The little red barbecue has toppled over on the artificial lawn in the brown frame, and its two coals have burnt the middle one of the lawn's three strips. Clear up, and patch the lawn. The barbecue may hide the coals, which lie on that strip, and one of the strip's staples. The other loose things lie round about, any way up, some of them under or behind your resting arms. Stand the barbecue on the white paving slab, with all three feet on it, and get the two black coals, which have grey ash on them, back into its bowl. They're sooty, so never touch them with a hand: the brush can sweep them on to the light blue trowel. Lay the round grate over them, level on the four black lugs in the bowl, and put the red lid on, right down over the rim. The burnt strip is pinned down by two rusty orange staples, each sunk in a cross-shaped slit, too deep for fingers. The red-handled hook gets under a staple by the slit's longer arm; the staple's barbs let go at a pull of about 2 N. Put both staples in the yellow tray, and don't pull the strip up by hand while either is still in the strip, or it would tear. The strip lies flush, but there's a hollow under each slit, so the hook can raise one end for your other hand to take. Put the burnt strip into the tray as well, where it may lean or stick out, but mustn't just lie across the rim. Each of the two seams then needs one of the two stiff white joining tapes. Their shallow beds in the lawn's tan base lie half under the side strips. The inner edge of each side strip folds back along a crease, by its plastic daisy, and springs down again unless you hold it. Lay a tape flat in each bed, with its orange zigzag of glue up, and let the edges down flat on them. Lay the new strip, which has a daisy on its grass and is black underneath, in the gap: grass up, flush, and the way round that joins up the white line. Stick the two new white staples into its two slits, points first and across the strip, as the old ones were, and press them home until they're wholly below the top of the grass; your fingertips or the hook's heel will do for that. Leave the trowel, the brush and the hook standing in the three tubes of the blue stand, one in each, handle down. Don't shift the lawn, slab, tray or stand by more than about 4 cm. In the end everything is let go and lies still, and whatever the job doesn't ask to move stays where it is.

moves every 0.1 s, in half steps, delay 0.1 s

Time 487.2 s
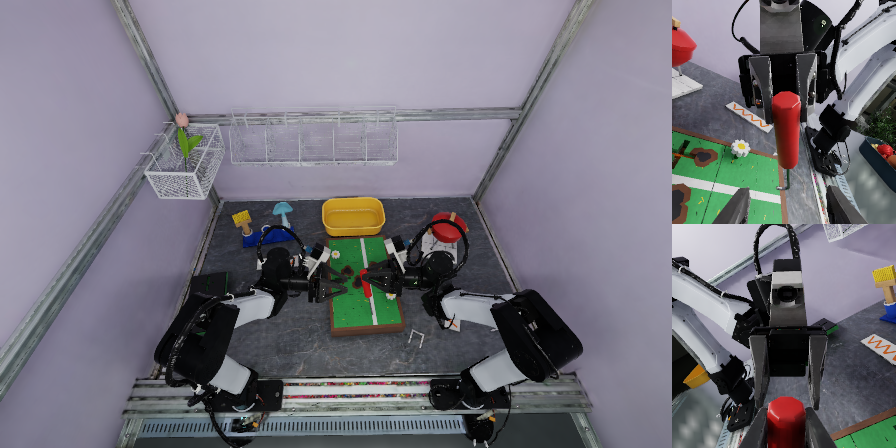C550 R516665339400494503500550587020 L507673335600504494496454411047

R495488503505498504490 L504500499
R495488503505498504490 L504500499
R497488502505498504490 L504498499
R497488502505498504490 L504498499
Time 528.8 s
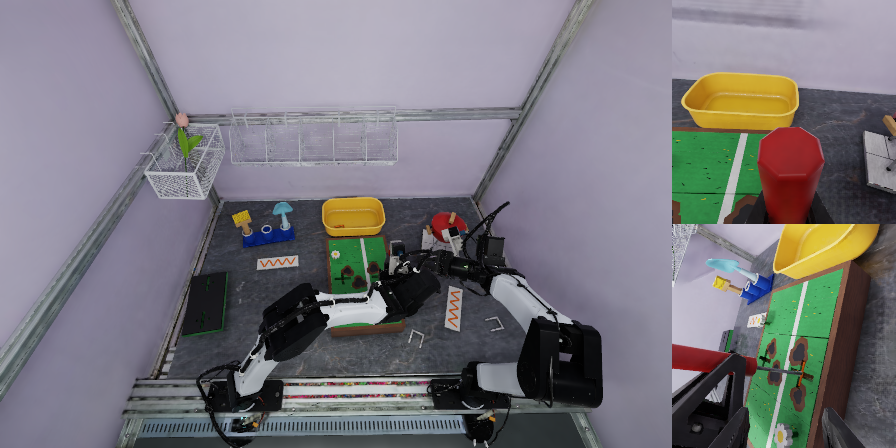C550 R562681360420538546553581525042 L541679364496524597600494505020

L494512492
L494510492
L496506493
L497502495
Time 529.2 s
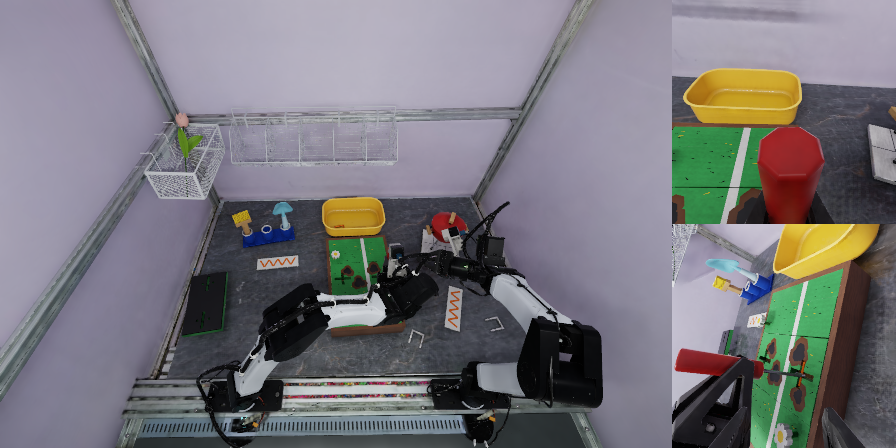C550 R562681360420538546553581525042 L540682363496525597600496505020

L498498497
L498498497
L498498497
L498498497
L498498497
L498500497
L498498497
L498498497
L496498498
L496500498
L496500498
L496500498
L496500498
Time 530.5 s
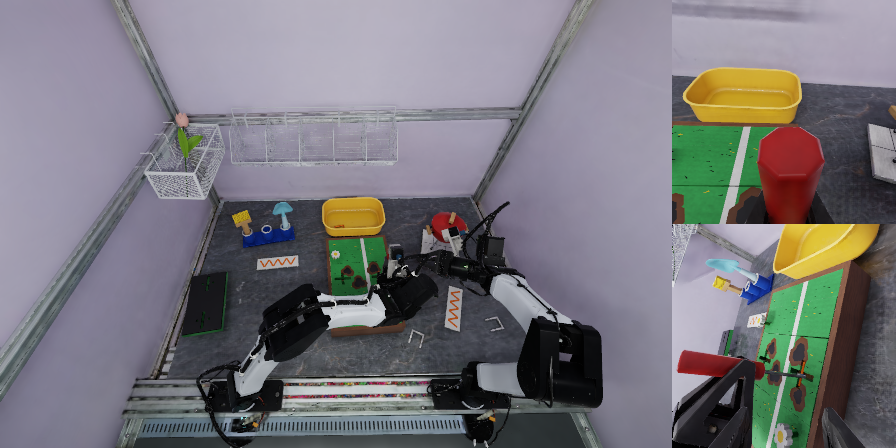C550 R562681360420538546553581525042 L540682363497524597600496505019

L496498498
L498498497
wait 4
L497502499
L500506500
L500512500
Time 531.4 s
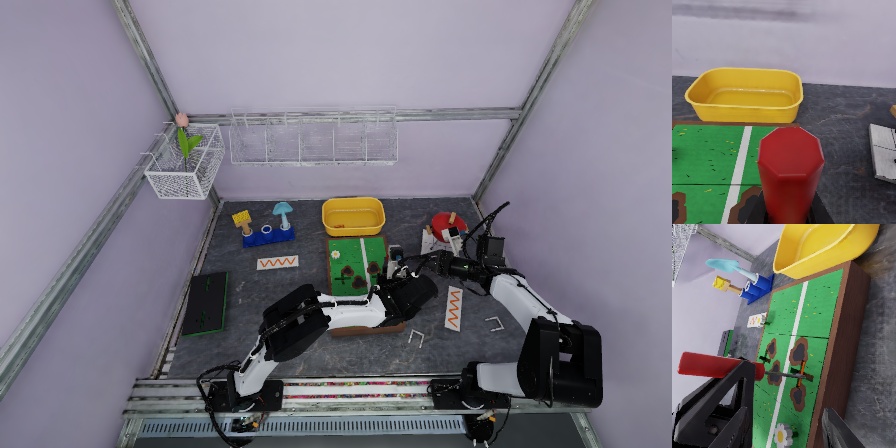C550 R562681360420538546553581525042 L540682362496524597600496505019

L500512500
L500518500
L500522500
L503524501
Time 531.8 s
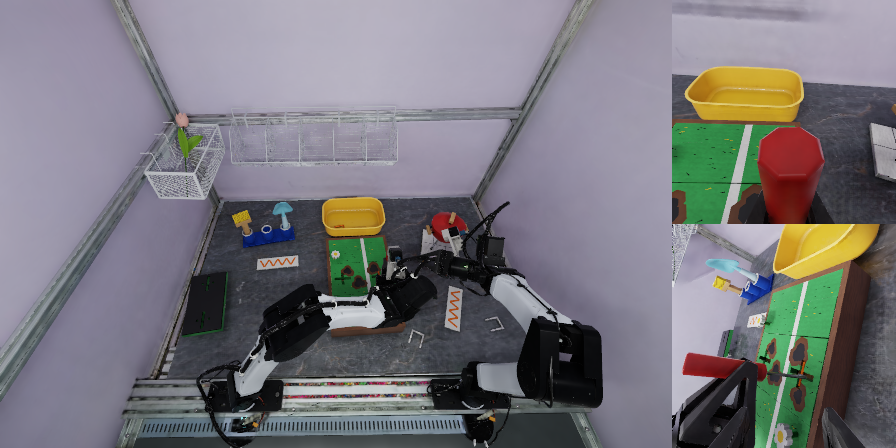C550 R562681360420538546553581525042 L539683362496524597600495505019

L503526501
L503526501
L500526500
L500522500
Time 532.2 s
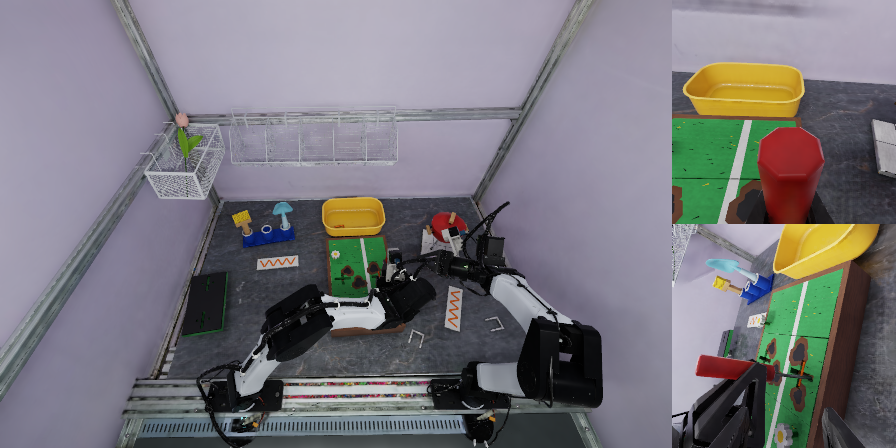C550 R562681360420538546553581525042 L539686362496524597600495505019

L501520502
L503516501
L503512501
L501510502
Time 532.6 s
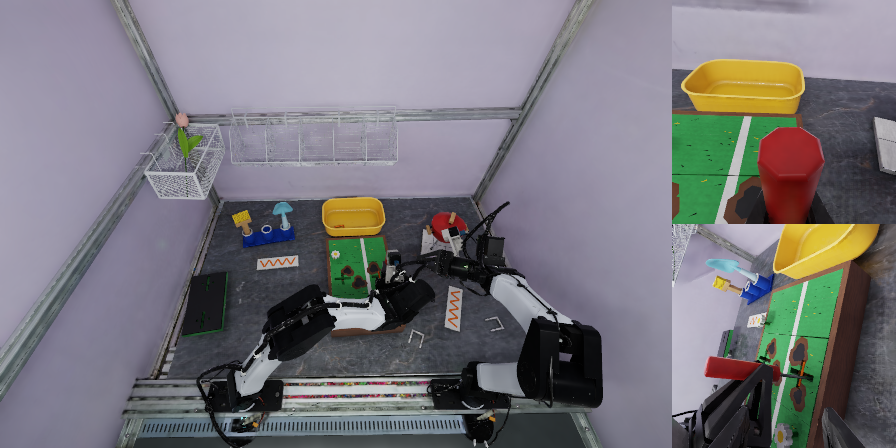C550 R562681360420538546553581525042 L539688362496524597600495505019

L500510500
L500510500
L500510500
L500508500
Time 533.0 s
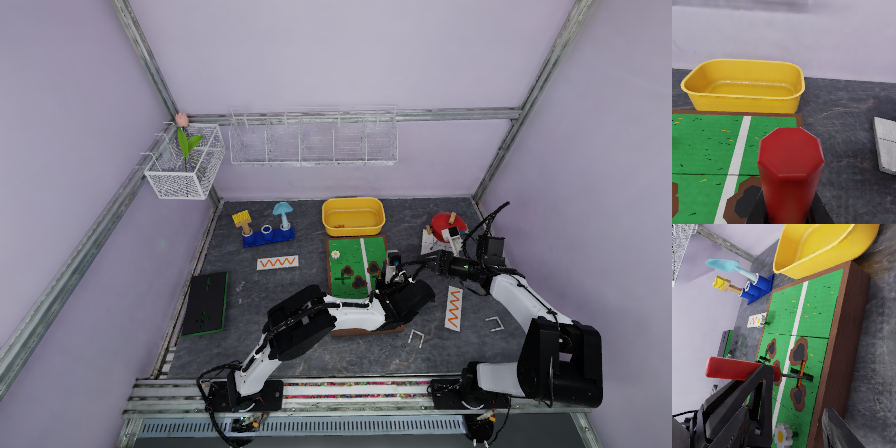C550 R562681360420538546553581525042 L539688362496524597600495505019

L500508500
L500508500
L500508500
L500508500
L501508502
L501508502
L500504500
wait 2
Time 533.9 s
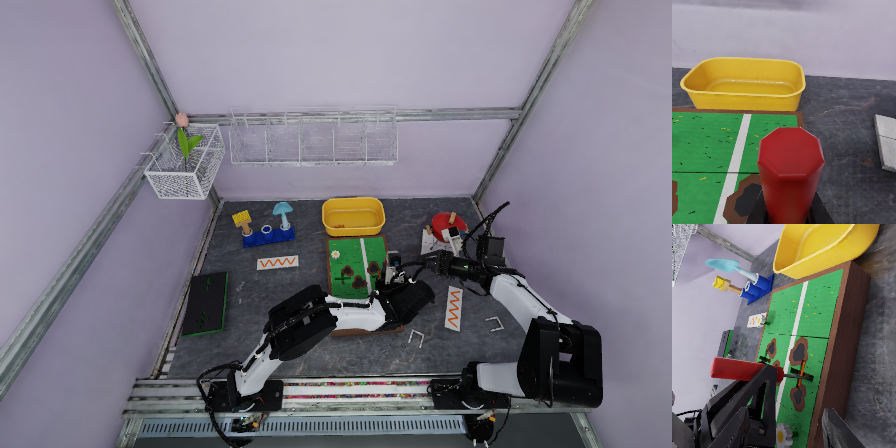C550 R562681360420538546553581525042 L539689362496524597600496505019

hold
L497498499
L493498500
L488496501
L487492502503500498490
L485486503
L482484502
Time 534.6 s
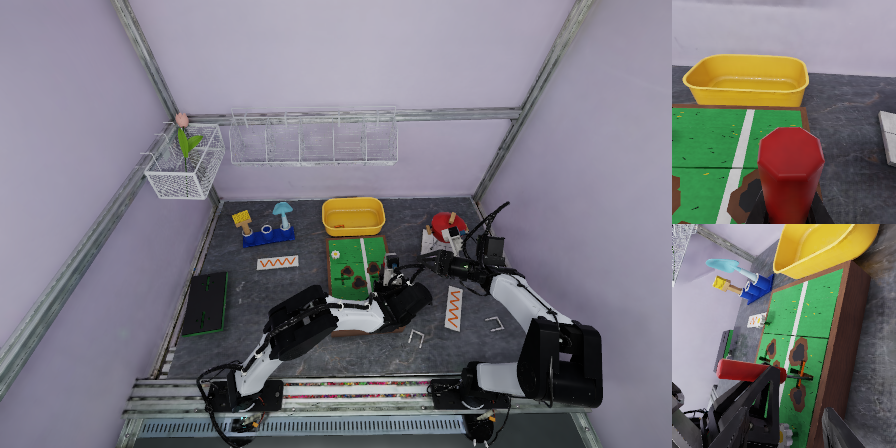C550 R562681360420538546553581525042 L538691362496524597600496506019

L482480502500500500490
L481482501
L484484501496502508490
L483484500494502509490
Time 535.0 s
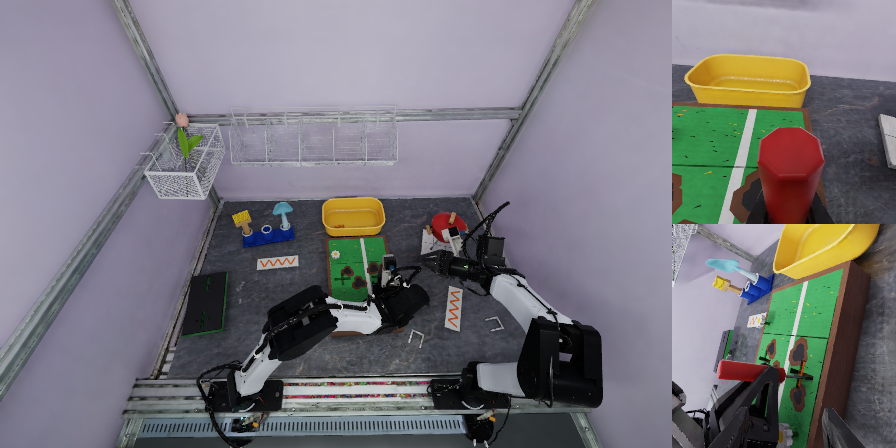C550 R562681360420538546553581525042 L537691361496522597600494506019

L486476500495502511490
L487468499494502509490
L489458498496502508490
L490448500496502505490
